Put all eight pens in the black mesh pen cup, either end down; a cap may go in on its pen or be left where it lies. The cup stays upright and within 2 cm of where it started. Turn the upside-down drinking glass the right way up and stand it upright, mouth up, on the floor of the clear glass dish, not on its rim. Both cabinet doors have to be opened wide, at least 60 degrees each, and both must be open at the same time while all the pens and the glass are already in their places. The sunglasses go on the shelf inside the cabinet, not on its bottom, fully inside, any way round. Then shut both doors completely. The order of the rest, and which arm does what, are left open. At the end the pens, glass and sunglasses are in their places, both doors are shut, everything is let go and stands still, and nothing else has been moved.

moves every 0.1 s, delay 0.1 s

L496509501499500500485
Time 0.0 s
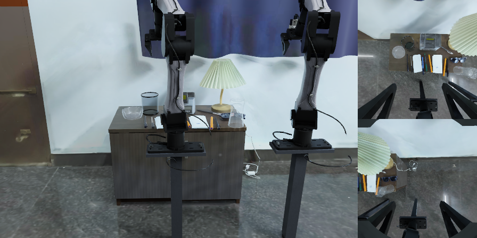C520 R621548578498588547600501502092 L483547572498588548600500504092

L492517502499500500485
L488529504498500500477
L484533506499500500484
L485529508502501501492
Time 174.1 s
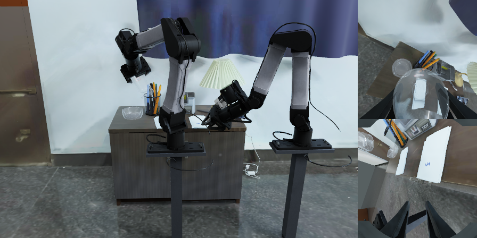C520 R526618550434557549574562528034 L454575587499565576588465531066

R490535497513489491500 L475516514492498518490
R487532500516489492500 L478515525494498521490
R489527503515492494500 L482513525495498519490
R490527507518494492500 L489513530496498518490
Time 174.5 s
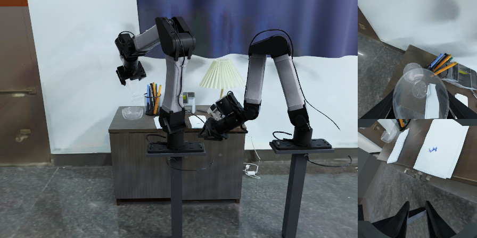C520 R522630548433559545574551544034 L446580592486568572592482535066

R489525511521496491500 L490513532497497518490
R492520512518499492500 L493510524497497514490
R494520516520502489500 L494508513497497509490
R496518520521504488500 L492503502497497506490
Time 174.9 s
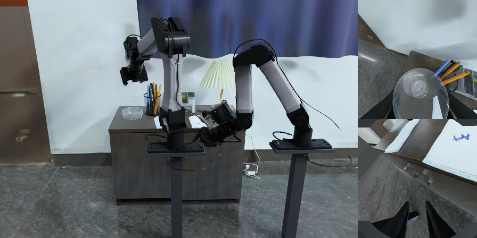C520 R516636548432556547572539558034 L446584602477566572593495535066

R499519519518505488500 L493502500497498504490
R504520518517506487500 L495504498497499502490
R507520517515507487500 L497505498497499502490
R506520516514507487500 L497505498497499502490
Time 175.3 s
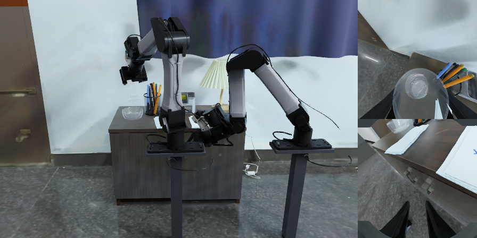C520 R510638552434551555573525564034 L445583603473564572593497537066

R508520514512507488500 L498505498496499501490
R512521513511507488500 L499506498496500501490
R514523512509507487500 L500505499497500500490
R514523511509507488500 L501503499
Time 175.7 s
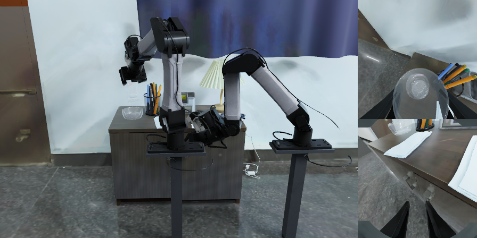C520 R507639555437548561574514565034 L444584603472565571592499538066

R513522511508507488500 L501501499
R514523510507507488500 L502501499
R516522508505507489500 L502502499
R519522507504507489500 L502503498
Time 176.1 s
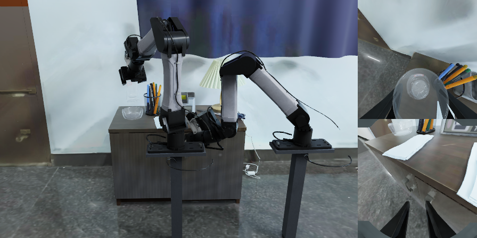C520 R504639557439545565575508565034 L444583603471565570592499538066

R522524506502507490500 L502503499
R522524506502507490500 L502502499
R522525505501506490500
R522525505501506490500
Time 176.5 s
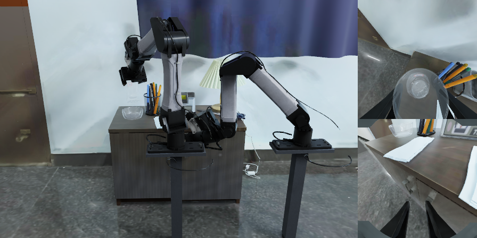C520 R504638557439544566576507565034 L444584602472566570592499538066

R522524505501506490500
R521524504500505490500
R519520504499504491500
R516512507499504494500
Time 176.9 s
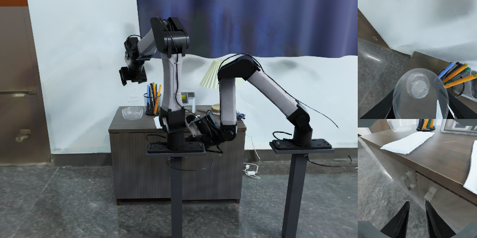C520 R506642556442546567576503564034 L444584602472566570593499538066

R511505507500504497500
R507501504
R503499501
hold
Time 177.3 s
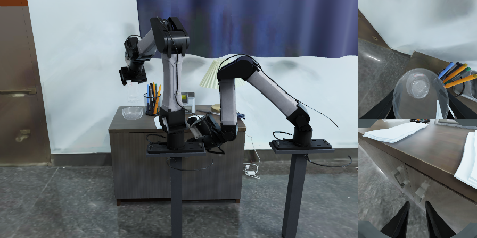C520 R509645558447549569579498561034 L444584602472566570593499538066

R499498499
R498498499
R497498500
R497498500
R498498500
R498498500
R498498500
R498498500
R498498500
R498498500
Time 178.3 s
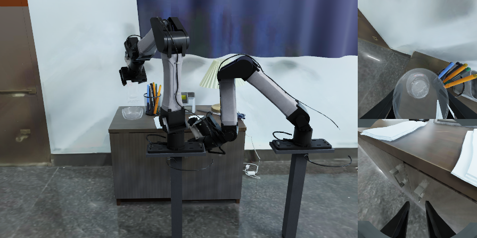C520 R510645558447549570579498561034 L444584602472566570593499538066

R498498500
R496499502 L499505500500500501490
R494500505 L498509501501500503490
R491501510 L496517502503500504490
R488503514 L494520505505501506490
R488504512 L493520507505501506490
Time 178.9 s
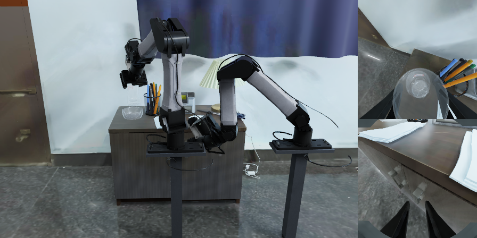C520 R509645559448548570580499560034 L445589601472566569592500538066

R490504507499497499500 L492519509505501506490
R493502507 L492514509505500505490
R495501507 L493512508505500505490
R496501508501500498486 L495515505503500503490
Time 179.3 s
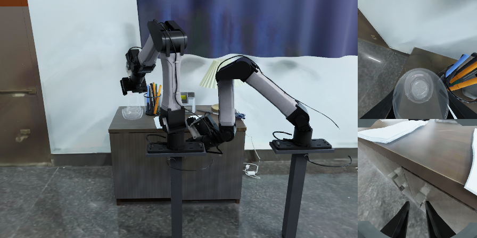C520 R507646560446549569579501561034 L444596602470564571593501538066

R496501508501500498486 L496514504502500503490
R496501508501500498482 L496510504502500503490
R495501507501499498489 L496507504502500503490
R493499506501499500494 L497505504
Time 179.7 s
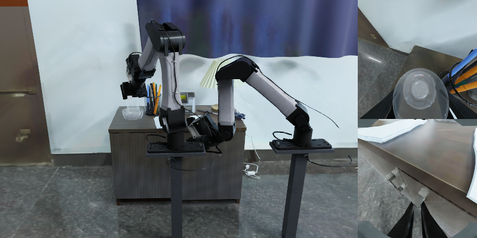C520 R507646562447549569579500561015 L444601602469563571592502538066

R493499506501499499495 L497504504
R493499505501499499495 L497502504
R493499504501498499490 L498501504
R492500498501496499490 L498502503501501501525
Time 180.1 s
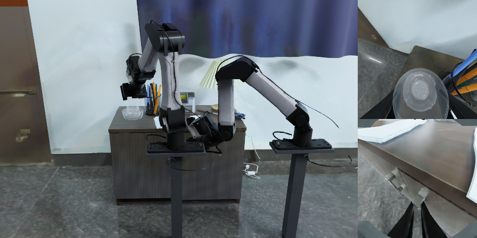C520 R507646561447549569579501561015 L443601602469562572592502538066

R491500493502493499504 L498502503501501501525
R491500486502490499500 L499503502500501501516
R491501479502487499500 L500507499
R493501472502484499500 L501510497497500499500
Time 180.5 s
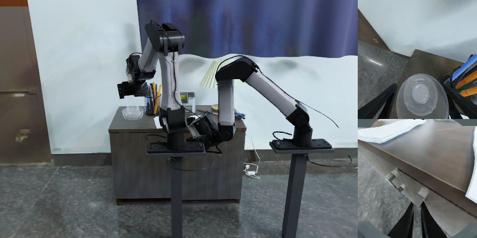C520 R507646561447549569579501561014 L442599604468559574592503538089

R495501465502481498500 L501509497497500499500
R498501458502479498500 L503503493
R500501454502478498500 L505499490
R502500453502477498500 L509491482
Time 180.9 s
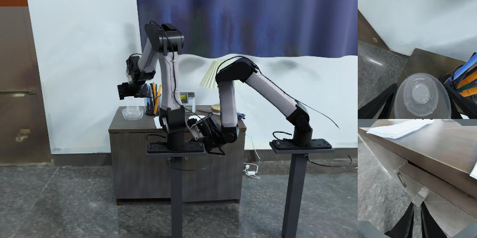C520 R508646556440548564573502568014 L443601603468560573593503538089

R503500454502478498500 L512483475
R501500464502482498500 L509479478
R501500469502484498500 L509478479
R500500472502486498500 L509485478
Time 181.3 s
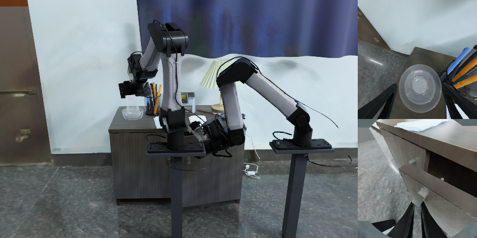C520 R509646548432548555564502577014 L445597599468559574593504538089

R501500471502485498500 L511489476497500497500
R501500473502486498500 L510489477498500498500
R500500474502487498500 L509490480
R500500476502488499500 L508494481498500498500
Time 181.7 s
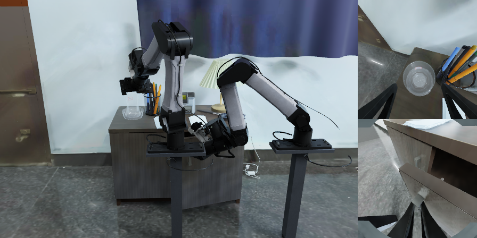C520 R510646545429549552560502580014 L447593595467559574593504538089

R499500478502489499500 L507496485498500497500
R499500478502488499500 L506495486498500497500
R500500477502488499500 L506494485
R501500475502488499500 L506492485
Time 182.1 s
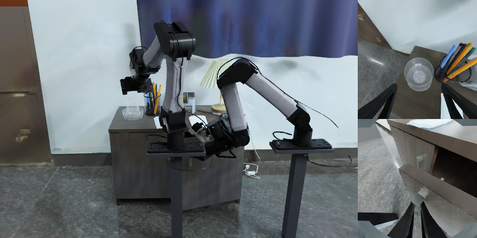C520 R511646543428549550558502582014 L448592592468560573593504538089

R501500476502488499500 L506492486
R500500478502489499500 L506495488
R499500480502490499500 L506498490
R498500482502491499500 L506499491
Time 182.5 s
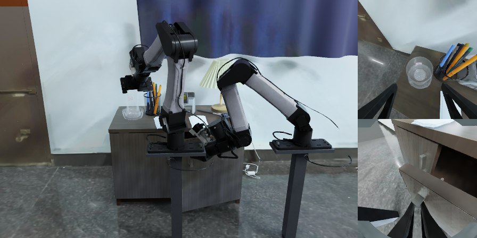C520 R512646541426548547555502584014 L448590591467560573592504538089

R498500482502491499500 L505498491
R498500482502491498500 L505497492
R498500484502492498500 L505497492
R496500487502493499500 L504497494
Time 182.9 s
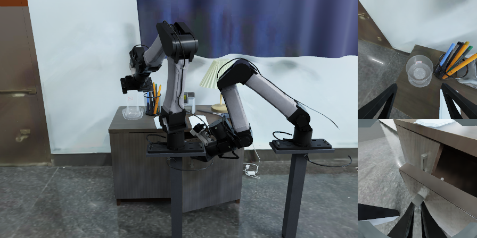C520 R512646540426548546553502585014 L449590590468561572592504538089

R495500490501494499500 L503500496
R495500490501494499500 L502502498
R495500490501494499500 L501502499
R495500490501494499500
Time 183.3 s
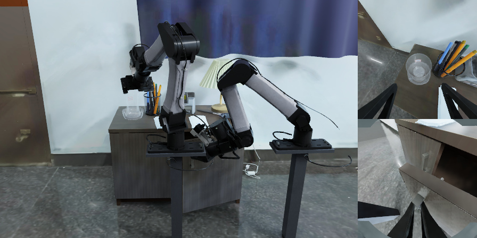C520 R512646539425548546553501585014 L450590589469562572593503537089

R495500490501494499500
R495500490501494499500
R496500492501494499515
R496500493501494499515
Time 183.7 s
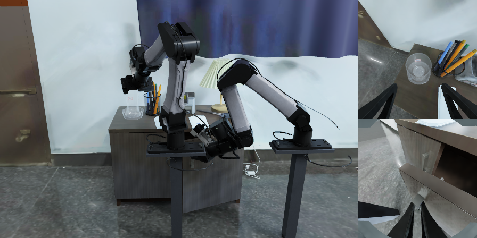C520 R512646539425549545552500585016 L450590588469562572593503537089

R497498495500496500510
R500495500
R502482498497500502500
R504470497497501502500
